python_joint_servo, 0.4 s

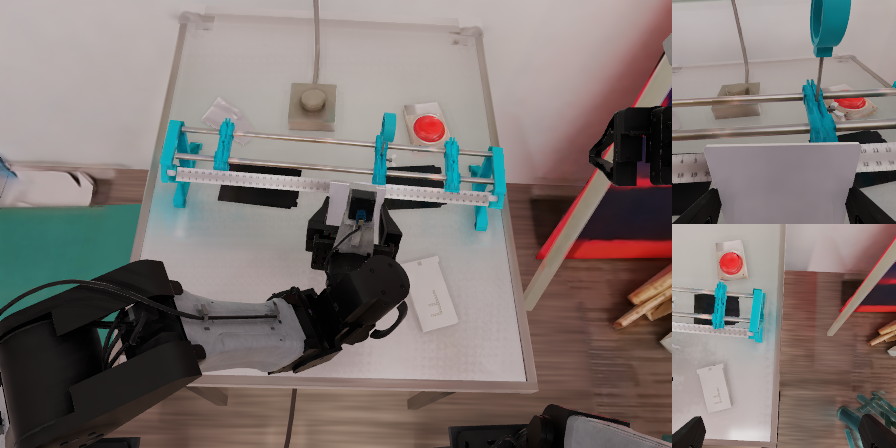R joints -13 76 97 -84 -7 -12, 274 -355 306, 47 1 -88, 0 -100 -1, 95. L joints -66 123 63 36 -57 -19, 327 -83 90, 97 -12 -22, -13 -99 -4, 77. Camera 11 -17 701, 43 -6 -90, -3 -100 5
right.servo_j([-0.232, 1.327, 1.701, -1.462, -0.116, -0.208])
right.gripper.move(0.095)
left.servo_j([-1.155, 2.154, 1.102, 0.624, -0.990, -0.327])
left.gripper.move(0.077)

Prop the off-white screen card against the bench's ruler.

left.servo_j([-1.137, 2.232, 1.123, 0.741, -1.020, -0.286])
left.gripper.move(0.067)
